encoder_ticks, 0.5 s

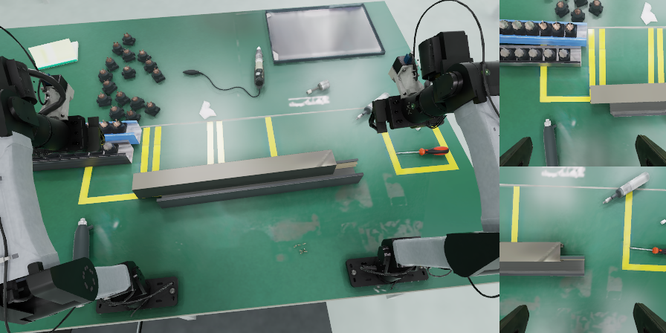R joints -1 76 92 -81 -2 -4, 277 -319 289, 43 3 -90, 6 -100 0, 92. L joints 14 77 99 -84 6 12, 273 369 313, 47 1 -88, 1 -100 -1, 92. Camera -125 35 837, 50 -3 -87, -9 -100 -2
2040,2911,3100,1126,2028,2008,92,2203,2928,3173,1087,2113,2181,92

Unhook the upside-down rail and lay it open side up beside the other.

2248,2914,3027,1208,2097,2149,92,2203,2928,3173,1087,2113,2181,92
